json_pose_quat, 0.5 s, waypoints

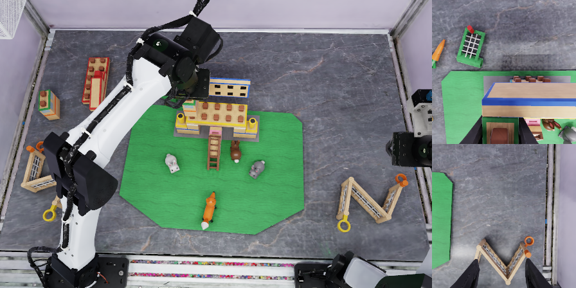R 268 -408 197, 41 1 -91, 1 -100 -1, 50. L 422 58 168, 34 -2 -94, -5 -100 0, 31. Camera -1 -28 863, 38 3 -93, 3 -100 -2
{"right": {"position": [0.268, -0.408, 0.197], "rotation": [0.003, -0.978, -0.004, -0.208], "gripper": 0.050}, "left": {"position": [0.422, 0.058, 0.168], "rotation": [0.005, 0.985, -0.024, 0.172], "gripper": 0.031}}

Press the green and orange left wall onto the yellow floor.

{"right": {"rotation": [0.003, -0.978, -0.005, -0.208], "gripper": 0.051}, "left": {"position": [0.422, 0.058, 0.152], "rotation": [0.004, 0.985, -0.025, 0.172], "gripper": 0.000}}
